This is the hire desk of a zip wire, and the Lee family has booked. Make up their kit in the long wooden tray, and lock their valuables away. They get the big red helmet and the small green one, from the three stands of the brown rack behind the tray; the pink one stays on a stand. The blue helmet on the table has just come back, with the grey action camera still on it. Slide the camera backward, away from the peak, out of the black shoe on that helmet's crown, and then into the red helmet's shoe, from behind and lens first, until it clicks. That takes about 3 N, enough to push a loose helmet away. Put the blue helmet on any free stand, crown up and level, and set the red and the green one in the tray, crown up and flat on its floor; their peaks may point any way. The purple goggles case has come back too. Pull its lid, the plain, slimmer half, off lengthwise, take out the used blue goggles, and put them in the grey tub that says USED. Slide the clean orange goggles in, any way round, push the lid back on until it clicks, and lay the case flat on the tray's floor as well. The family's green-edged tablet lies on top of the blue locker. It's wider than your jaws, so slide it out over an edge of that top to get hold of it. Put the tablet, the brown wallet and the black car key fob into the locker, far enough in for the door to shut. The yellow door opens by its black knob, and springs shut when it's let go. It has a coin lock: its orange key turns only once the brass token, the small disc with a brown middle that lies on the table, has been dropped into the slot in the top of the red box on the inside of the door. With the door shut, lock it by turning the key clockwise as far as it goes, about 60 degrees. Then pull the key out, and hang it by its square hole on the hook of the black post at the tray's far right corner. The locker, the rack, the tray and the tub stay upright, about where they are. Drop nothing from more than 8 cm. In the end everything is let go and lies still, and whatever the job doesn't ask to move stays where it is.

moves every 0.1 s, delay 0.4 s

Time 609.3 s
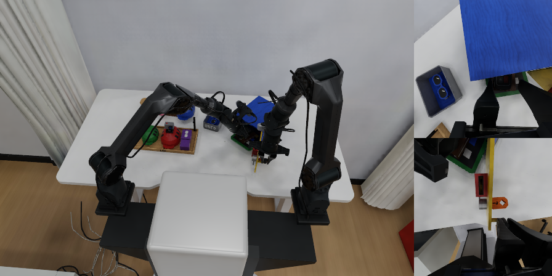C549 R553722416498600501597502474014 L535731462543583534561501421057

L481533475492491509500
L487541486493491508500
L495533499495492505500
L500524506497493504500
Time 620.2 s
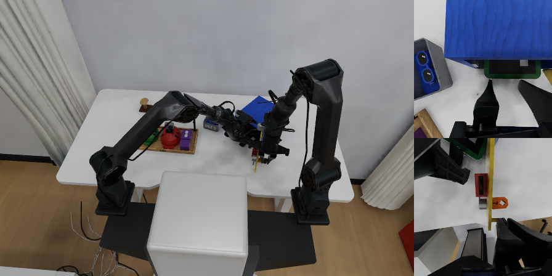C549 R553722416498600501597502474014 L535742459529590534575501434057

L506502507
L507501508501500499500
L505503507
L503505504
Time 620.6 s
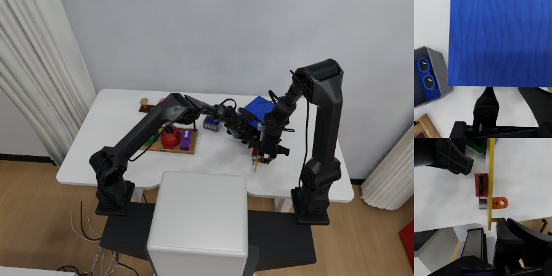C549 R553722416498600501597502474014 L537741462529590534575501434057

L501506501
L500507500
L499507500
L499507500
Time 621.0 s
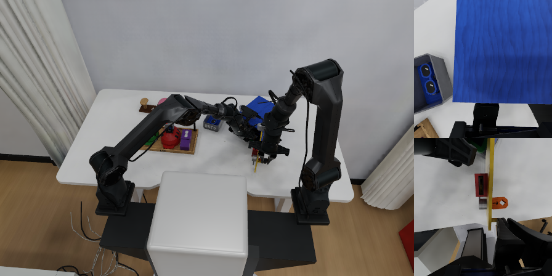C549 R553722416498600501597502474014 L539739464530589535575500434057

L499507500
L500507500
L499506500
L498506499
L498506498
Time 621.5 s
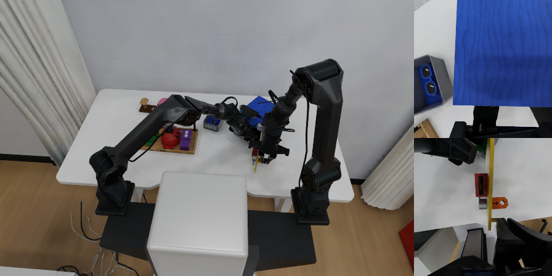C549 R553722416498600501597502474014 L540739464530589535575500434057

L498505498
L498505498
L498505498
L498505498
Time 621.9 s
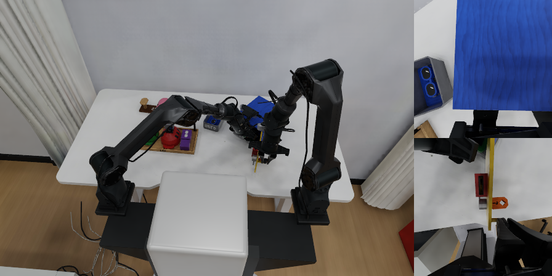C549 R553722416498600501597502474014 L540739465531588535575501433057

L498505498
L498504498
L498504498
L498504498
L498504498
L498504499
L498503499
L498503499
L498503498
L498503499
L498503499
L498503499
L498503499
L493506496498499503500
L488508494496498505500
L484510492495498508500
L480513490494498510500
L481512490494498509500
L482511491495498508500
L486510493496499506500
L490508494497499504500
L490508494497499505500
L492507495498499503500
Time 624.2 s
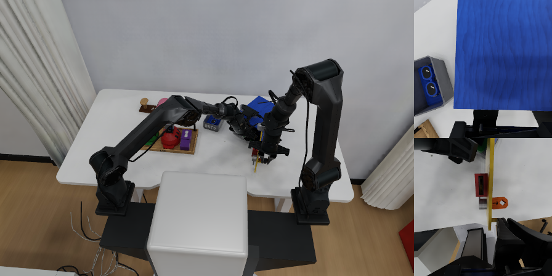C549 R553722416498600501597502474014 L540739465530589535575501434057

L494505497498499502500
L495505497499500501500
L497504498499500501500
L499503499500500500500
L501502500500500499500
L500502499
L500503499
L499503498
L498503498
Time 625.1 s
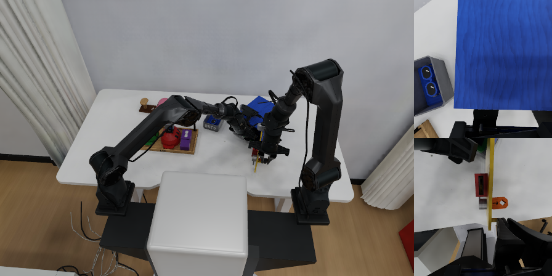C549 R553722416498600501597502474014 L540739465530589535575501433057

L498503498
L498503498
L498503498
L498503498
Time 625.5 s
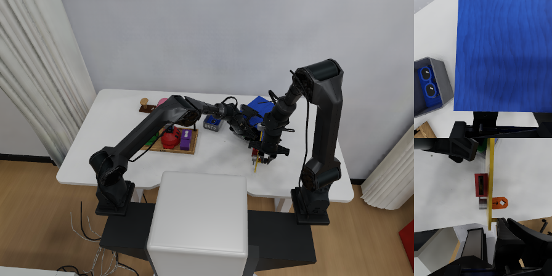C549 R553722416498600501597502474014 L540739465531588535575500433057

L498503498
L498503498
L498503498
L498503498
L498503498
L488494490498500503500
L479486482496500505500
L472480477495500506500
L469473482496498505500
L474460493499498502500
L475457498500497500500
L483462503501497499500
L489467504504496493492
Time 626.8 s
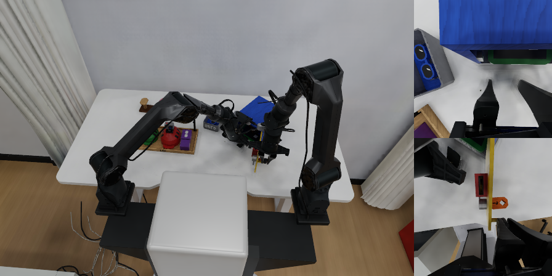C549 R553722416498600501597502474014 L531744458523593529574502433057

L494469505507495488492
L497469505508494483485
L499467507508494481485
L501466508507494477485
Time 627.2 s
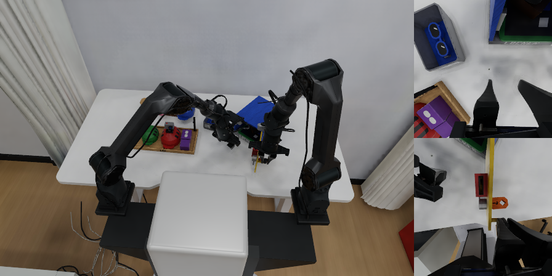C549 R553722416498600501597502474014 L518739453516596524576503435056

L501466509506493473485
L501467508504493472488
L500467507502492472494
L501467506499493473500
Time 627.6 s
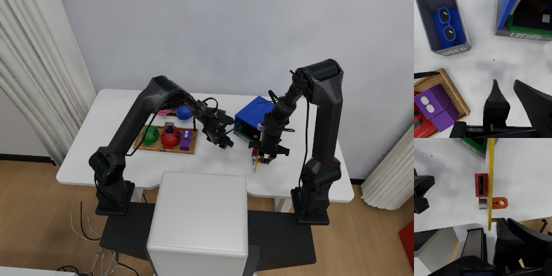C549 R553722416498600501597502474014 L512738450525593527581495442036

L501467506498492474500
R485500502 L502468505497493475500
R470500503499500499500 L502468505496494476500
R470500504 L505470507498496481500
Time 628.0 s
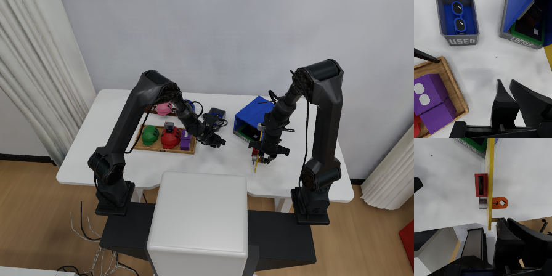C549 R553722416498600501597502474014 L507736449543585530584475451022

R468500508 L505472506498496482500
R467500511 L503474505497496482500
R472500510 L504476504498497485500
R473499514 L502478504496497484500
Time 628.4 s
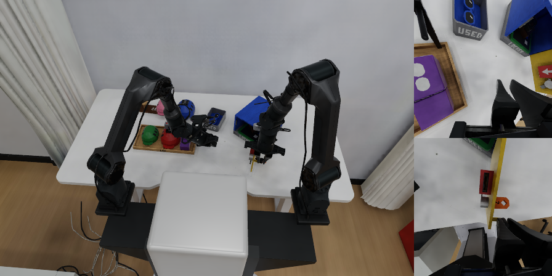C549 R547722417498600500597502475014 L504733448557577529581453464022

R472499517499500500500 L501479503494496483500
R477499515 L502480502496497485500
R478499519 L501480503495497485500
R478499525 L501480503494497484500
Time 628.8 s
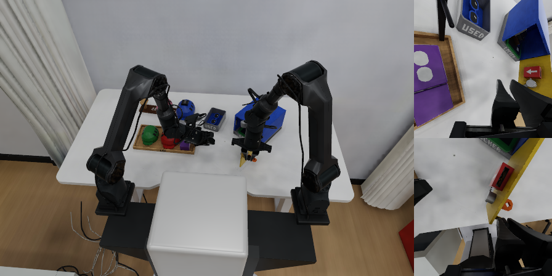C549 R537722420498600501597502474014 L502730448566569528575439473022

R482499521 L503481502495498486500
R485499524 L501481502495498485500
R485499528 L500481502494497484500
R488499524 L501481502495498486500
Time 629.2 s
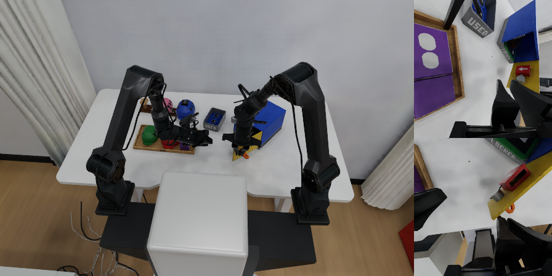C549 R528722427498600501597502476014 L500729447573562527567428484022

R492498527 L503482504499500490500
R493498531 L506483505502501494500
R495499525 L507484505504502496500
R499498527 L507484505504502497500
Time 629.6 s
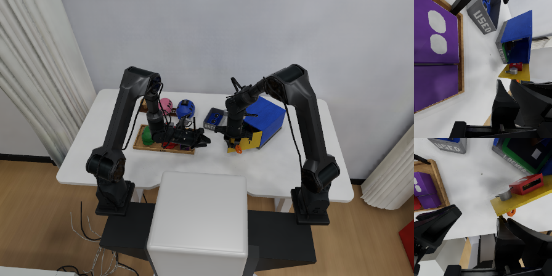C549 R521722437498600501597502475014 L498728446580554525557418496022

R501498530 L506484505504502497500
R501499524 L506486505504502497500
R504498523 L505488505503501498500
R505498521 L503491504
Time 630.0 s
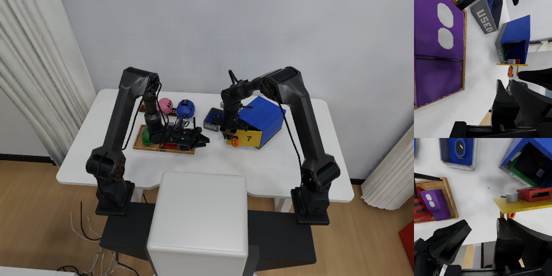C549 R519722448498600502597502474014 L497728446582552525553415500022

R506499520498499499500 L502494503
R504499512 L502498502
R503499507
R502499505
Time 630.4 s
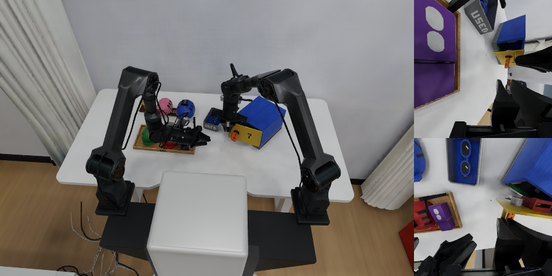C549 R519722458498600502596502474014 L498726446583550525552415498022

R502499505
R502499503
R501499502
R501499501
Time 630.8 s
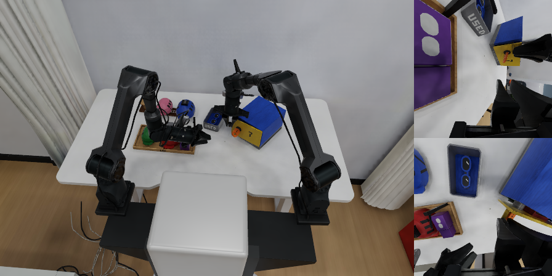C549 R522722466498600502596502473014 L499724447583549526551414497022

R500499501
R502499504
R502499504
R501499504
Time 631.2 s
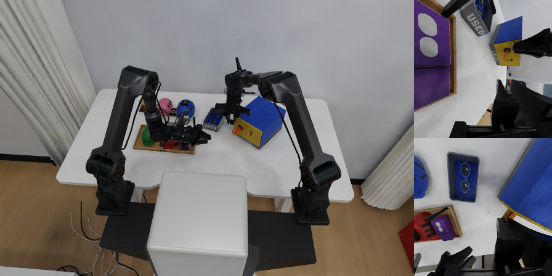C549 R523722469499600501596502474014 L499724447583549526551414497022

R501499503
R501499503501500500517
R501499504501500500517
R501498503501500500510
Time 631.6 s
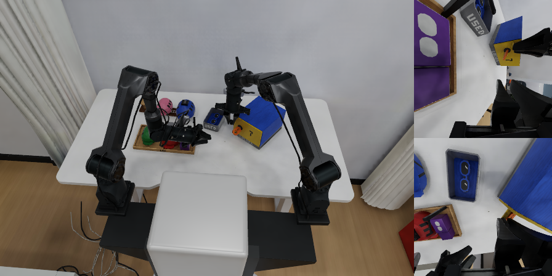C549 R523722468499600499597501474014 L499724447583549526551414497022

R499493501
R499493501
R499493501
R499494501
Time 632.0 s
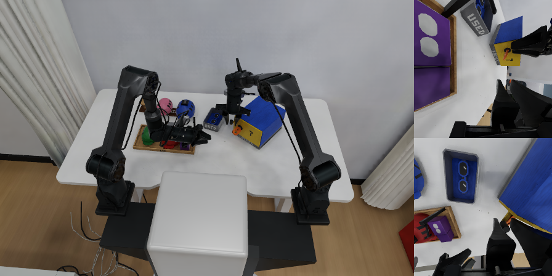C549 R524724469499600499596501474029 L499724447583549525551414497022

R499494501
R499496501
hold
hold
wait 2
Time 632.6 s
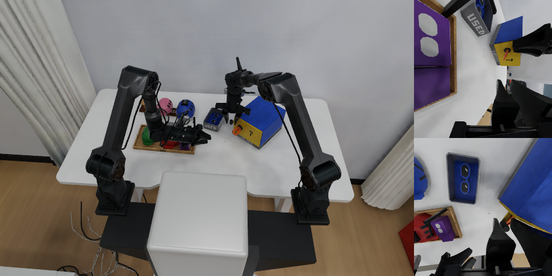C549 R523722470498600500596502474030 L499724447583549525551414497022

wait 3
R500485499502500501500
R500470499504500502500
R500464499505500503500
R506464494503499502520
R511466487501498500520
R513472484499497499511
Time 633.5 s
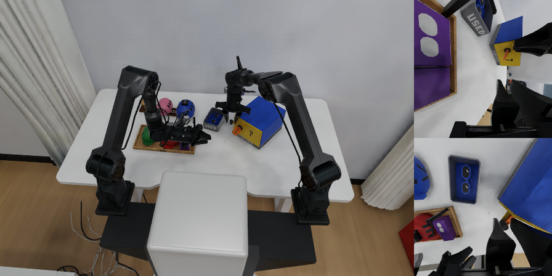C549 R523720470498600501597502474030 L499724447583549525551414497022

R520481478499497499500
R527489473499496499500
R531494470499495498500
R531495472500495499500 L511502505503502499500
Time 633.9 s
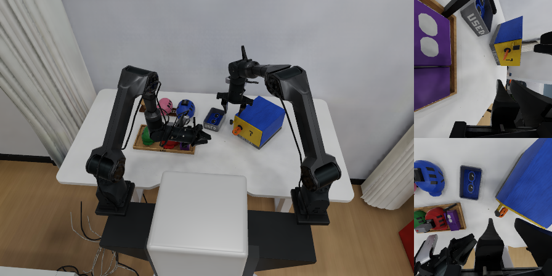C549 R524706469496600506597506476049 L499724447583549525551414497022

R531494473501495499500 L522504510505505498500
R530494474501495499500 L528506511507506497500
R530495473501495499500 L530508511507506497500
R530495473501495499500 L530509510506506497500
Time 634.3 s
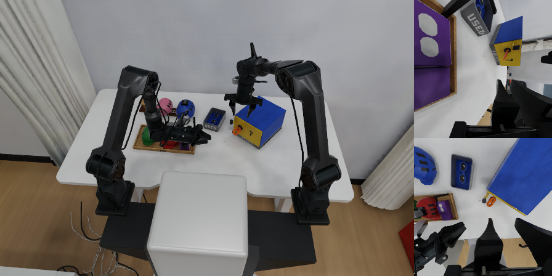C549 R533701459498600503598503481050 L499724448583549525551414497022

R528495474501495500500 L529508510506505497500
R520497483501496500500 L520506507504504498500
R516498486501497500500 L516506505504503498500
R514499487501498500500 L513507504503502498500
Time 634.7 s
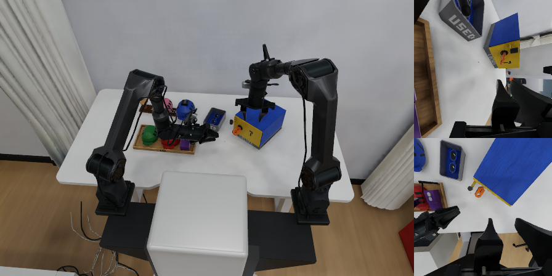C549 R542698449499600503599502487050 L508725452587544524548413487022

R514499487501498500500 L513507504503502498500
R513499489 L512505503503502498500
R511500492501498500500 L510503503503502498500
R509501494 L508503502503502499500
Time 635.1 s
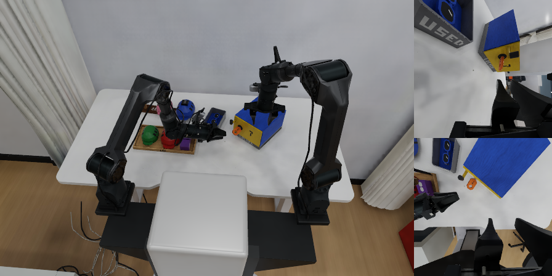C549 R549696442499600503600501492050 L516727455589540523544413480022

R508501494 L507502502502501499500
R508501495 L507503502502501499500
R508501494500499500500 L507503501502501499500
R507501495 L506504502
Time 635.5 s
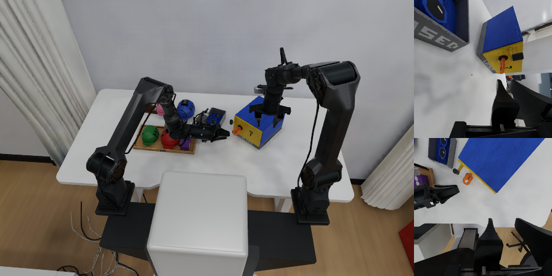C549 R552695438499600503600501494050 L519728456590538522543413477022

R505502497 L503503501
R503502498 L501503501
R502502499 L500503500
R501502499 L500503500
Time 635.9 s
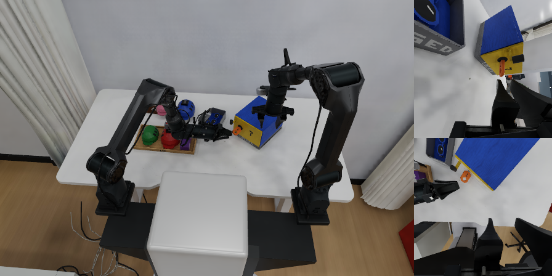C549 R555694436499600503600501495050 L522728457591536522541413474022

R501503499 L499503500
R502503499 L499503500
R501502500 L499503500
hold
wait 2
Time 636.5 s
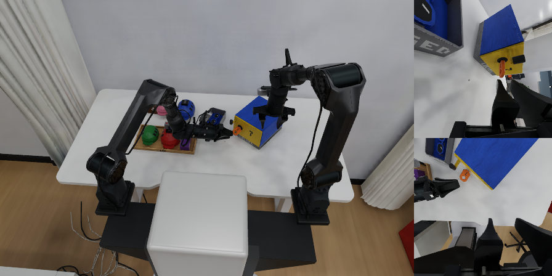C549 R556694436499600503600501496050 L522728458591536521541413474022

hold
hold
hold
L504499504502501499500
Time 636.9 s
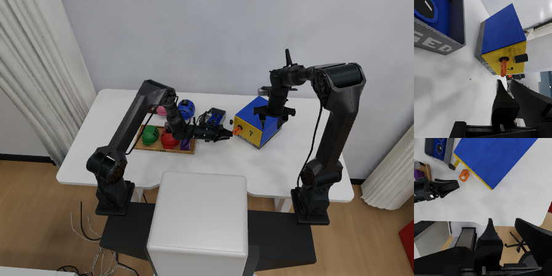C549 R556694436499600503600501496050 L522729457591536521541413474022

L506499507503501498500
L507499508503501498500
L505499504
L505499503502501499500
L506500503502501499500
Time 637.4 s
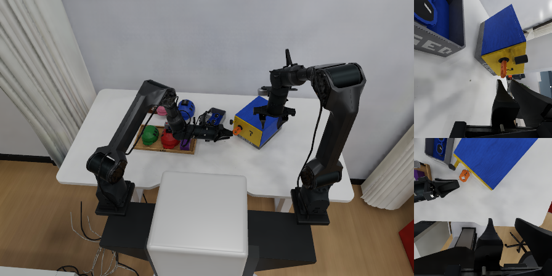C549 R556694436499600504600501496050 L523729458591535522541413473022

L507500503502501498500
L507500504502501498500
L504499503
L503499501
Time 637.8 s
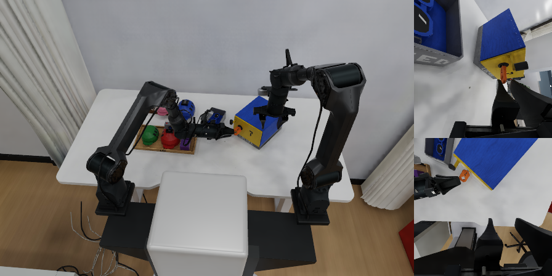C549 R556694436499600504600501496050 L524729461591533523539413470022

L501499499
hold
L501499498
L501499499500501500478
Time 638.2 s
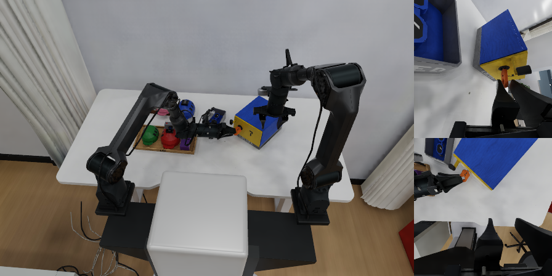C549 R556694436499600504600501496050 L526729462592532523538413468022

L501499499500501500478
L501499499500501500492
hold
hold
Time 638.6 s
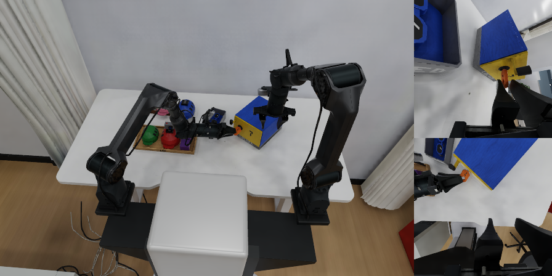C549 R556694436499600504600501496050 L526729462592532523538413468015

hold
hold
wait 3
L500498500506499507496
L500496501511499513496
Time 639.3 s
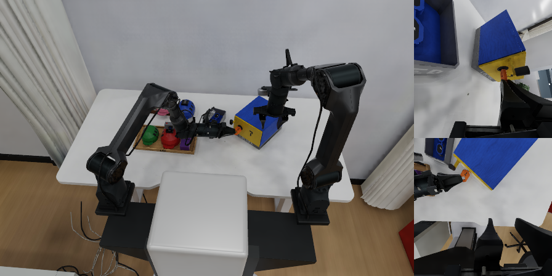C549 R556694436499600504600501496050 L526729462592531523537413468005

L500497500516499518496
L500497500518499519496
L500497499518498519496
L501497500518498519496
L501498500519498519496
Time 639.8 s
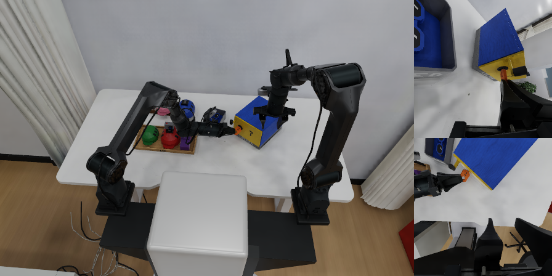C549 R556694436499600504600501496050 L526728462590537524544419462005

L500498500519499519496
L500498500519499518496
L501497500518498518496
L501497500518498519496
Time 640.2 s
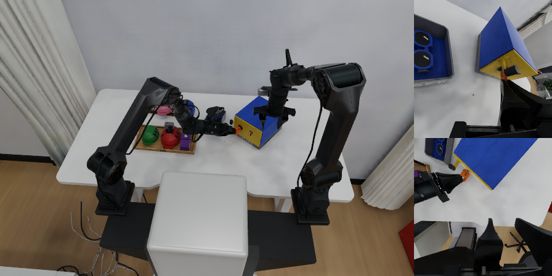C549 R556694436499600504600501496050 L527728462580551533560439448005

L501497500519498519496
L500498500519499519496
L500498500519499519496
L500498500518499519496
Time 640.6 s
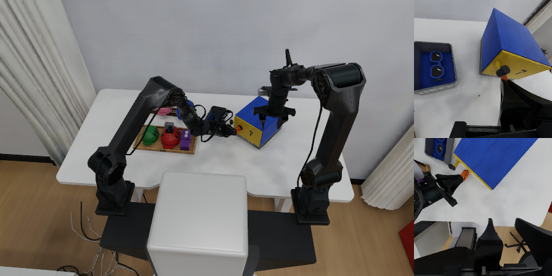C549 R556694436499600504600501496050 L527728462568559544570465438005

L500498500518499519496
L500498501513499513496
L500498501508500507496
L500498502505500503496
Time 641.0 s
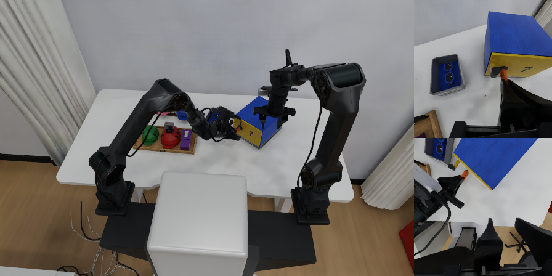C549 R556694436499600504600501496050 L527728461555562557575494434005

L500498502504501502496
L500498502504501502496
L500498502504501502496
L500498502504501502496
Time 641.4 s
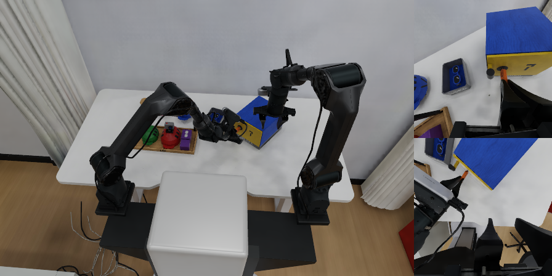C549 R556694436499600504600501496050 L527728461546562563576510435005

L500498502503501501496
L500498502
L500498502
L500498502
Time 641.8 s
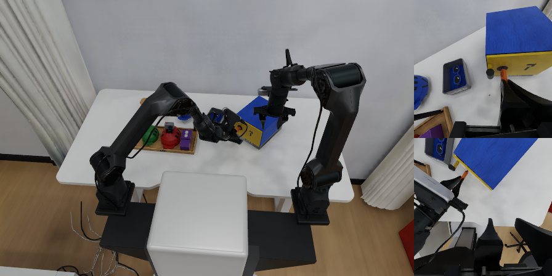C549 R556694436499600504600501496050 L527728461545562564576511436005

L500498502
L500498502
L500499502497501498496
L499499502493500496496
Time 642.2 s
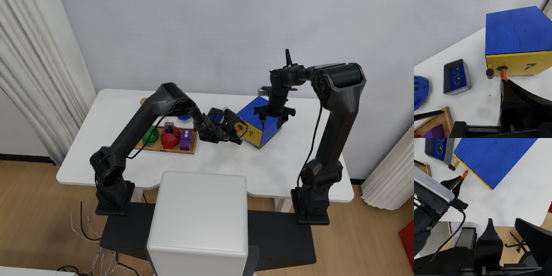C549 R556694436499600504600501496050 L527729461545562564576512436005

L500499500489500493496
L499499499485499492496
L498499497487498493496
L496500494490497495496
L494500493493496496496
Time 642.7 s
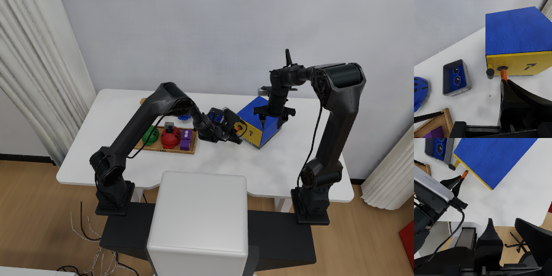C549 R556694436499600504600501496050 L527729461547562563575510434005

L493500491493496497496
L492500490493496497496
L492500489494495497496
L494500491494495497496
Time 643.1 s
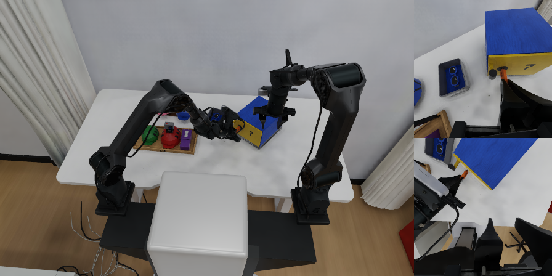C549 R556694436499600504600501496050 L527728461551564558573504432005

L496500493494495497496
L497500495494495497496
L498500495494496497496
L498500495494496497496
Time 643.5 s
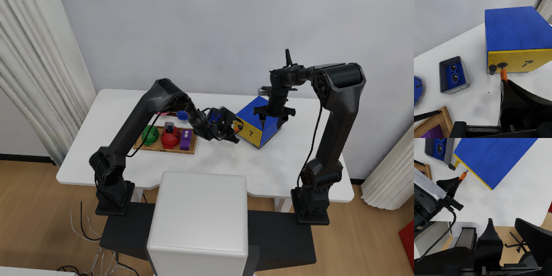C549 R556694436499600504600501496050 L525728460551564557573504431005

L497500495494495497496
L497500496494496497496
L498500497496497498496
L499501498497498499496
hold
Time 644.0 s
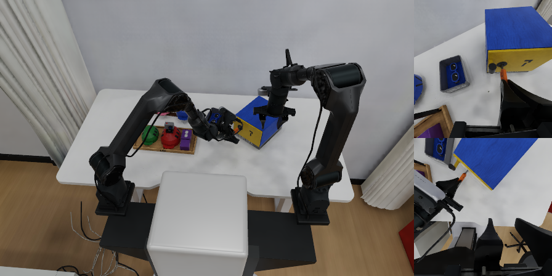C549 R556694436499600504600501496050 L525728459551564557573502432005

hold
hold
hold
hold
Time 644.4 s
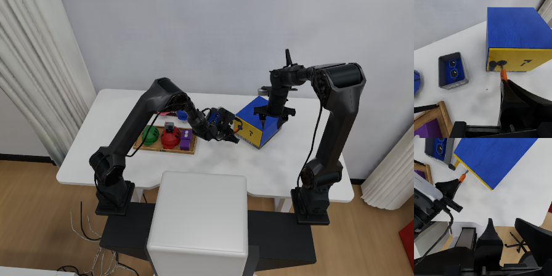C549 R556694436499600504600501496050 L525728458550565556575499434005

L496501496
L492501492
L485501484
L481500479
L478493487501504506496
